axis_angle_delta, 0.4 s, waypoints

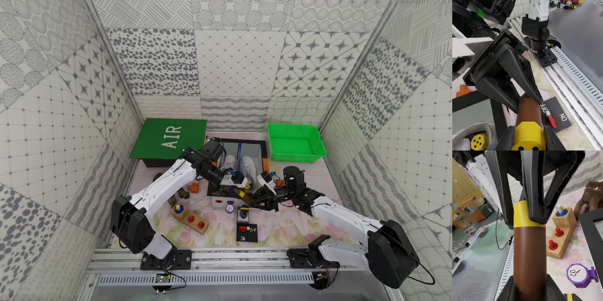R 159 -35 213, -20 97 -16, 88 11 -47, 26. L 175 14 260, -32 -79 -53, -89 44 -10, 28. Camera -132 80 886, 63 -2 -77, -1 -100 2

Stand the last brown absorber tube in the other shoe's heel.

right position: 0.0 0.0 0.0; rotation: 0.31 0.19 0.93 0.1; gripper: 0.0
left position: 0.0 0.0 0.0; rotation: -0.45 -0.89 0.08 0.2; gripper: 0.0
